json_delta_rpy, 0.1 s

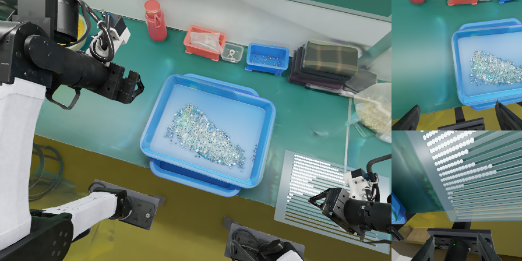R 167 -309 104, 1 30 -95, -33 -90 -29, 49. L 284 248 282, 42 -14 -90, -14 -99 9, 91. Camera 94 17 700, 29 9 -95, 29 -96 0

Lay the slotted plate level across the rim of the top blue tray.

{"right": {"position": {"x": -10.3, "y": -11.7, "z": -2.3}, "rotation": {"roll": 2.6, "pitch": -1.6, "yaw": -7.3}, "grip": 0.50}, "left": {"rotation": {"roll": 0.1, "pitch": 0.0, "yaw": 0.2}, "grip": 1.00}}
